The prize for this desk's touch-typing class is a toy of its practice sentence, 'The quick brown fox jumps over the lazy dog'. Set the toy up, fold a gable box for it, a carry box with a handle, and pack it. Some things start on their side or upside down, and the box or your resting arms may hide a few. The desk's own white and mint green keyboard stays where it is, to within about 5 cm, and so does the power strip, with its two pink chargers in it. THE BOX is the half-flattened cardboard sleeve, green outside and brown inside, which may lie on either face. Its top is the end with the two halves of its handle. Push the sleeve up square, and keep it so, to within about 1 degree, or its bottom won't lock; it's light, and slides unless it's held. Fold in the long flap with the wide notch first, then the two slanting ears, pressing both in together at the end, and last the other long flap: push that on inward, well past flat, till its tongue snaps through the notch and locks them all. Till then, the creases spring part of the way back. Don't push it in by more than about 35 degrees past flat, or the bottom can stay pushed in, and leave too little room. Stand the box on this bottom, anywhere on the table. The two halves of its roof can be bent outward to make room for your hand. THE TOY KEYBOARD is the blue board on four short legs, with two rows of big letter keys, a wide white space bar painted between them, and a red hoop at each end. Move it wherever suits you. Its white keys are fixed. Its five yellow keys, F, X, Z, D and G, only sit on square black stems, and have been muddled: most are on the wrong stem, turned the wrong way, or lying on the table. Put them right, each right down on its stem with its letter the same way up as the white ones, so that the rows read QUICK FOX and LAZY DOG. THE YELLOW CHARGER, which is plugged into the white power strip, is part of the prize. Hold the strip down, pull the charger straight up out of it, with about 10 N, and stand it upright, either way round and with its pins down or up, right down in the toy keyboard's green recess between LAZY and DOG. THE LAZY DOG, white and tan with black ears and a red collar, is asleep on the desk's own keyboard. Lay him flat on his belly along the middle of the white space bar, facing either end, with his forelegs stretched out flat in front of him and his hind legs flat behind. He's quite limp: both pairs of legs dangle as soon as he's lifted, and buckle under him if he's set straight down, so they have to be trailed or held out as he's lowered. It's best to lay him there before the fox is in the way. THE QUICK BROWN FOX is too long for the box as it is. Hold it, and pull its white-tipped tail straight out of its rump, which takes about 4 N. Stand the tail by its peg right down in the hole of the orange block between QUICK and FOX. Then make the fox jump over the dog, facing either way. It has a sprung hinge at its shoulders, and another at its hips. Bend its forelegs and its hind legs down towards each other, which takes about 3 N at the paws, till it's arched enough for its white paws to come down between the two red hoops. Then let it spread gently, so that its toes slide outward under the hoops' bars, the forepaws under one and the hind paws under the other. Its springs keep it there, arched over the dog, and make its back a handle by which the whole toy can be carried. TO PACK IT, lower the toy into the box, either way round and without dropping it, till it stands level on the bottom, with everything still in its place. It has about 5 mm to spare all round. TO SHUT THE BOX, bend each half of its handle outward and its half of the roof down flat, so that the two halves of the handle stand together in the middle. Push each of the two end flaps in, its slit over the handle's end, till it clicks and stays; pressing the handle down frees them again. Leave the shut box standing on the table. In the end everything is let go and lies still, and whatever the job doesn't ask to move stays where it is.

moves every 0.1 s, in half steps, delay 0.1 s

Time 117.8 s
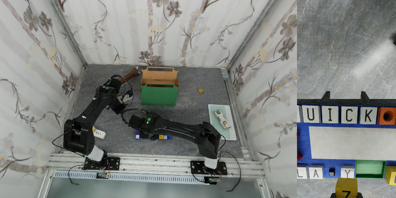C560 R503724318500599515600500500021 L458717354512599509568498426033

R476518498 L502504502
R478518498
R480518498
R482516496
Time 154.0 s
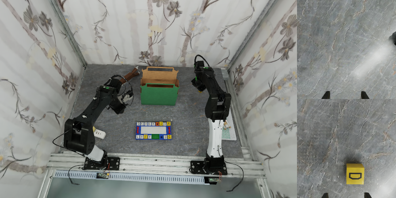C560 R594734405525595518561499421038 L459718354512599508567498426034

R518492502
R518492502
R518492502
R518492502
R518492502
R518492502
R516492502
R512496502
R504500500
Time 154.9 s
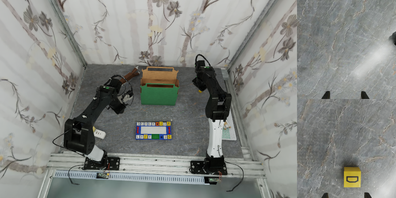C560 R596733405527595518560499420038 L459718354512599508567498426034

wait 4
R506516500
R510528498
R514538496
R514536494
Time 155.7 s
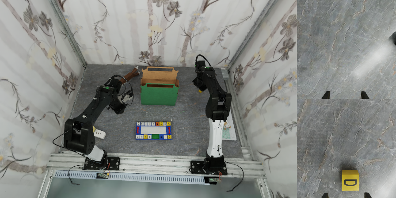C560 R597735405528595517560497420038 L459718354512599508567498426034

R510528502
R506520508
R504522506
R504526504
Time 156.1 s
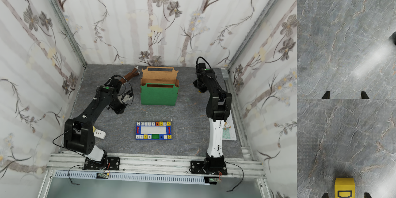C560 R598739404528595517560497420038 L459718354512599508567498426034

R504530502
R504528500
R504522498
R502518496
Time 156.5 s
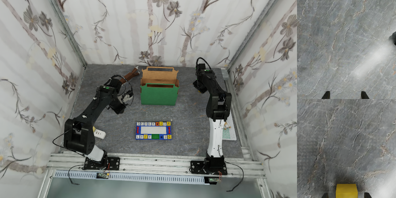C560 R599741405528594518560497420038 L459718354512599508567498426034

R502514498
R502514498
R500510496498500502463
R500508496498500502463
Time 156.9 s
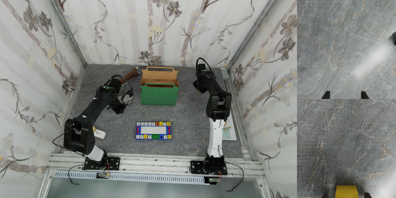C560 R599741405528594518560498420030 L459718354512599508567498426034

R500508496498500502480
R500506496498500502480
R500506496498500502480
R500506496
R500506498
R500506498
R500506498
R500506498
R500506498
R500506498
R500506498
R500506498
R500506498
R500506496
R500506496
R500506496
R500506496
R500506496
R500506496
R500506496
R500506496
R500506496
R500506496
R500506496
R500470496
R500434496
R500436498
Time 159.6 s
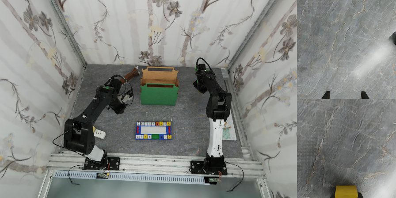C560 R599741405528595517560497420021 L459718354512599508567498426034

R496448500
R483446460498486502490
R471426424494472502490
R463408411498464504490
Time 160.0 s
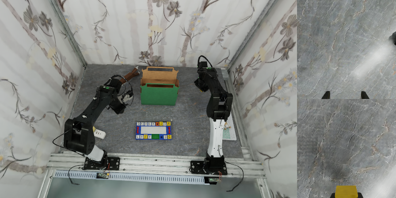C560 R600737402527595513561494421021 L459718354512599508567498426034

R455384431508460504490
R455390453514460504490
R449414453510458504490
R443432443506454506490
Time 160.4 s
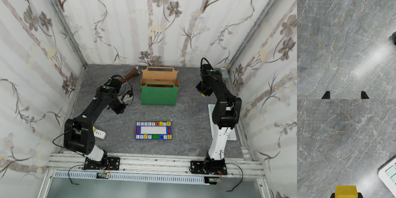C560 R597726388522596514573493432021 L459718354512599508567498426034

R447444449506460506490
R445438449508458506490
R443432449510456506490
R449442459510462504490
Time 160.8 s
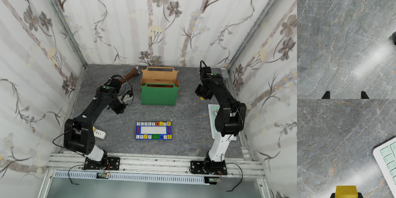C560 R591721378517597514585493448021 L459718354512599508567498426034

R447444453510458504490
R445448445508454506490
R453458453506462504490
R447454453508458506490
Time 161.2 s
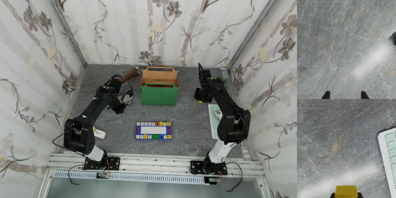C560 R585717370512598517593495465021 L459718354512599508567498426034

R443456449508454506490
R437462435506448506490
R433458433506444506490
R433462435506442506490
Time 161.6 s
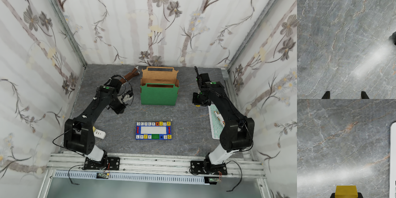C560 R579714362506598519599497485021 L459718354512599508567498426034

R435468437506442506490
R435476437506442506490
R437478439506442506490
R437480441506444508490
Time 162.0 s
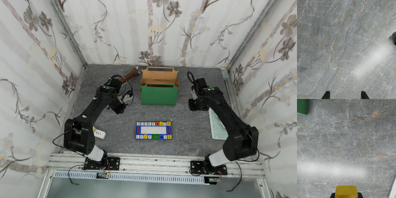C560 R570712353500598519599498513021 L459718354512599508567498426034

R437482443506444508490
R437486443506444508490
R435488445508442508490
R435490447508442508490
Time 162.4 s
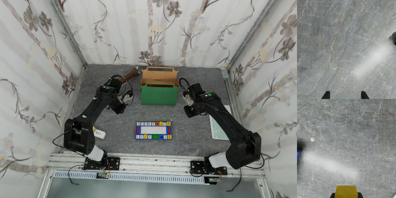C560 R562712346493598518592500539021 L459718354512599508567498426034

R435490451508442510490
R435490455510444512490
R435492457510444512490
R431494457512444512490
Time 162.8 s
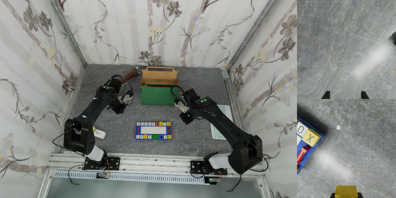C560 R554714338487598514578501562021 L459718354512599508567498426034

R429496457512444514490
R429498459510444514490
R429498461510444516490
R427500461510444516490
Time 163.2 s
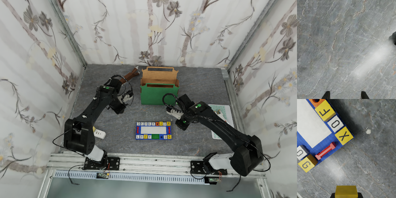C560 R545716332482598510558502581021 L459718354512599508567498426034

R425506459510444516490
R423510459510444516490
R421514461508444516490
R421520465506446516490
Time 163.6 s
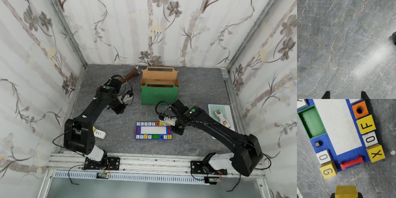C560 R536719326476597507534502594021 L459718354512599508567498426034

R428524471506452516490
R434520475506460516490
R450508483506472514490
R458508487504480514490
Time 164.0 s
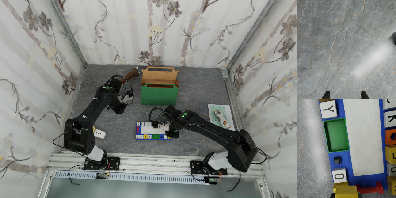C560 R528725322473596502513502599021 L459718354512599508567498426034

R466510489504484514490
R472514486502486512490
R472512486502488510490
R472506488502488510490
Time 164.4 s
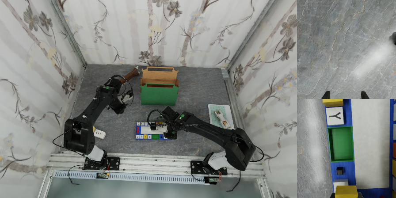C560 R525728321472596501508501600021 L459718354512599508567498426034

R472506488502490510490
R476506486500490510490
R476508484500490510490
R478502486500492510490
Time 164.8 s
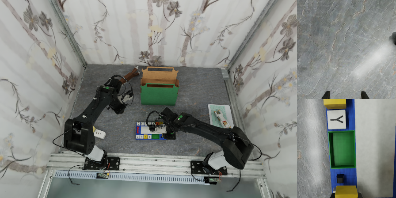C560 R524731321471596501505500600021 L459718354512599508567498426034

R478496486500492510490
R480492488500494510490
R482490488500494510490
R484492488500494508490
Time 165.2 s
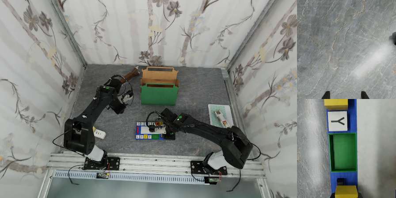C560 R523732321471596501504500600021 L459718354512599508567498426034

R484492486500494508490
R484492486500494508490
R484492486500494508490
R486492486500494508490
R486492486500494508490
R488492488500496508490
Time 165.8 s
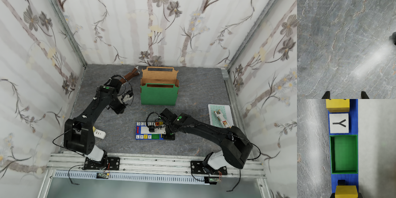C560 R523732321470595501503500600021 L459718354512599508567498426034

R488490492500496506490
R488488492500496506490
R488488492500496506490
R488488492500498506490
R488488494500498506490
R488488494500498506490
R488488494500498506490
R488488494500498506490
R488488494500498506490
R490488494500498506490
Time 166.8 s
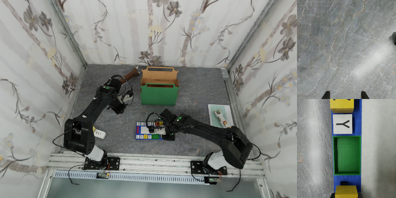C560 R522732320470595500502501600021 L459718354512599508567498426034

R492488498502498506490
R494490500
R496490502
R496490502
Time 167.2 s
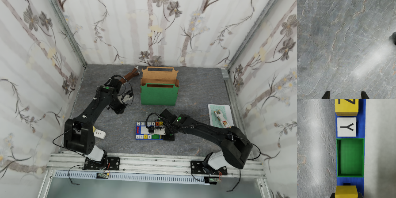C560 R522732319469595499501501600021 L459718354512599508567498426034

R496490500
R496490500
R496494500
R494498502
R494498502
R496498500
hold
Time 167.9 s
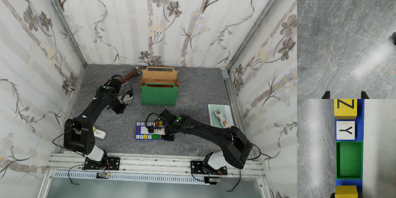C560 R521732320468595500501500600021 L459718354512599508567498426034

hold
hold
R500506498
R500512498
R500510498
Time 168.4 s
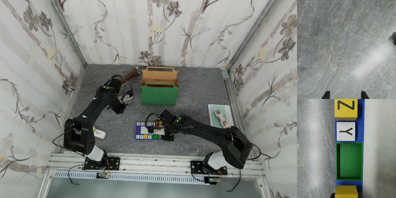C560 R521732320467595500501500600021 L459718354512599508567498426034

R500512500
R500514500
R500514500
R500510500
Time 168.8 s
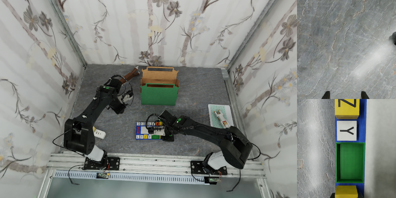C560 R521734319467594501501499600021 L459718354512599508567498426034

R500506500
R500506500
R500506500
R500506500
R500506500
R500506500
R500506500
R500506500
hold
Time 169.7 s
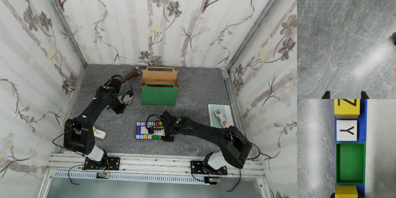C560 R521734320467594501501500600021 L459718354512599508567498426034

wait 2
R500500500498502500514
R500496500498502500513
R500496500498500500511
R502496500
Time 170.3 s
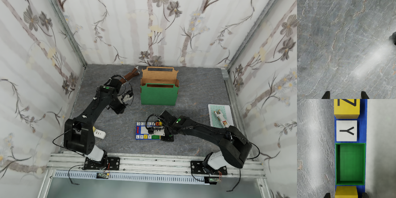C560 R521734319467594500501500600034 L459718354512599508567498426034

R502448500
R502400502
R500402504
R502424502
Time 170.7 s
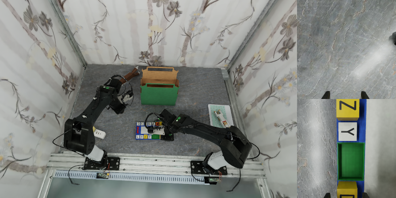C560 R520729320467594500501501600034 L459718354512599508567498426034

R522464520498502504505
R533480545494502506505
R527478558498502510500
R519478564500498514500
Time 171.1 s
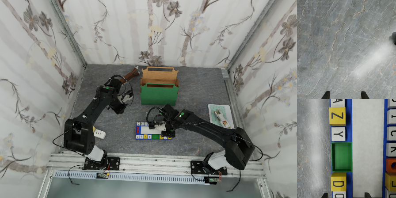C560 R522724324464593500504502600038 L459718354512599508567498426034

R511478554502494516500
R507478550502492516500
R505476548504494516500
R499476538506492514500
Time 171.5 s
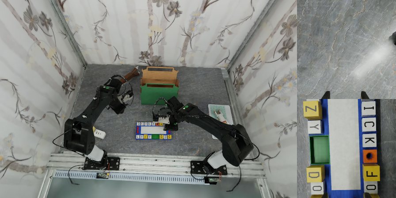C560 R525723332459591499505503600038 L459718354512599508567498426034

R494482532506494512500
R494488528506494510500
R494492528504496508500
R494492528504496508500
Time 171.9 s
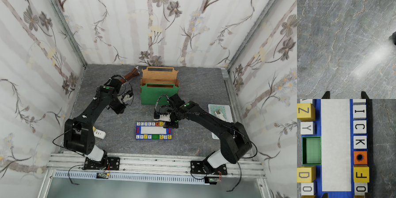C560 R525724336456590498503503600038 L459718354512599508567498426034

R494492528504498508500
R494492528506498508500
R494490526506498508500
R496488522506498508500
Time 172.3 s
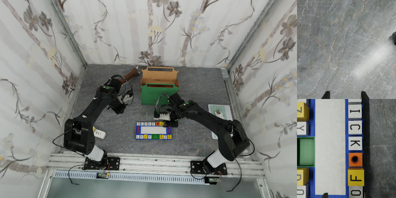C560 R524726338454589498502503600038 L459718354512599508567498426034

R498486516504500506500
R500484514
R500486510
R502486510
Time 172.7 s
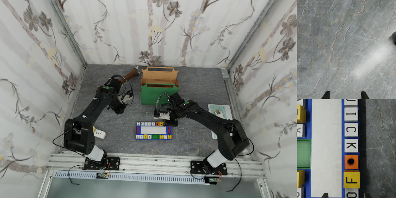C560 R524726339452588499502502600038 L459718354512599508567498426034

R502486510
R502486510
R502486510
R502486510
R500488508
R498488506
R500492502
R500494500
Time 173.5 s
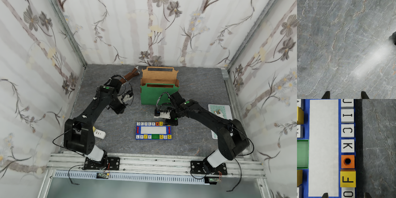C560 R524725340451587500502501600038 L459718354512599508567498426034

R500496500
R500494500
R500496500
R500494500
R500494500
R500496500
R500496500
R500496500
R500496500
R500496500
R502496500
R502496498
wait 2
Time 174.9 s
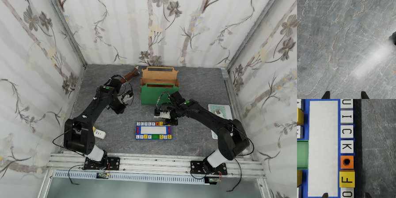C560 R524724340451587500502501600038 L459718354512599508567498426034

R496516500
R492532502
R492532502
R490544498
R492546494
R492546494
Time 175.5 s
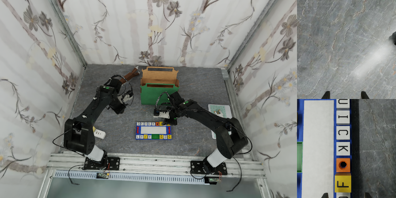C560 R523727342451587501502500600038 L459718354512599508567498426034

R494538494
R492534492
R492532492
R492536490
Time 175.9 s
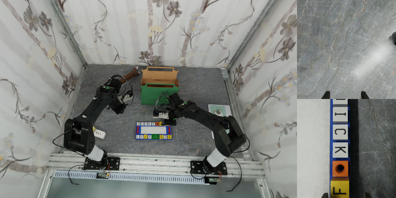C560 R522730342450587501502500600038 L459718354512599508567498426034

R492538488
R494534488
R496532488
R496532488
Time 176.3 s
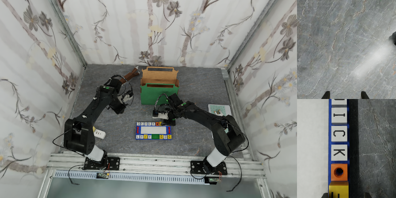C560 R522731343450587501502500600038 L459718354512599508567498426034

R496532488
R496532488
R498528486498500496462
R500524488498500496462
R504524496502500494481
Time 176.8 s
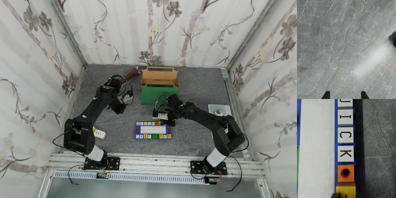C560 R520731342448585501502500600010 L459718354512599508567498426034

R512530484494500490500
R512528482494500490500
R512528482494500490500
R512528482494500490500
R512528482494500490500
R514528482494500490500
R514528482494500490500
R514528482494500490538
R514528482494500490538
R514528482492502490525
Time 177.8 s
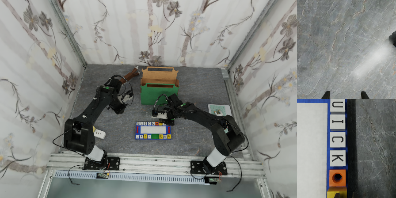C560 R519731344447585504502497600025 L459718354512599508567498426034

R518528478490502488500
R518528478490502488500
R518528478490500488500
R524506478490500488500
R532484478490500488500
R538462477490500488500
R542442479492500490500
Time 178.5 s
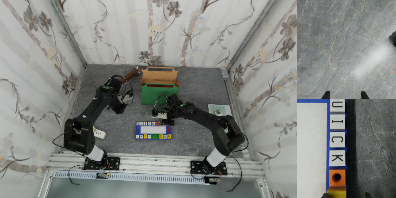C560 R520731343448586502501499600038 L459718354512599508567498426034

R530440492
R520446504
R512464504
R510474504
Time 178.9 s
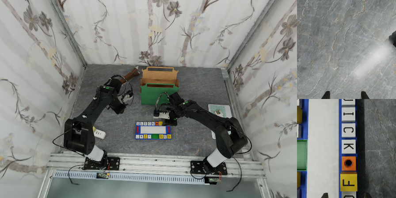C560 R523727340451587498501503600038 L459718354512599508567498426034

R508474508
R506472510506502502500
R506472510506502502500
R506472512508502502500
R504472512508502502500
R504472514508502502500
R504472512508502502500
R504472512508502502500
R504472512508502502500
R504472512508502502500
R504472512508502502500
R504474512508502502500
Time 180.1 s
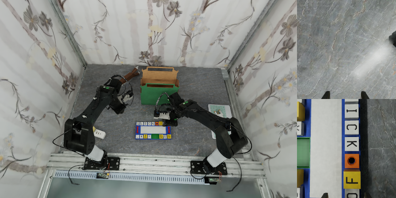C560 R524727339452588497501504600038 L459718354512599508567498426034

R502480510506502502500
R502490506
hold
hold
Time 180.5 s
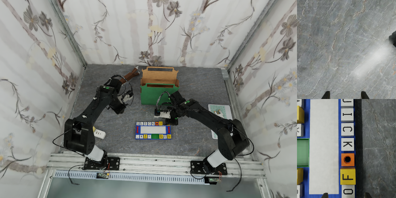C560 R524724340452587500502501600038 L459718354512599508567498426034

hold
R494516504
R488532504
R486532504
R486546500
R488556496
R486560492494498496500
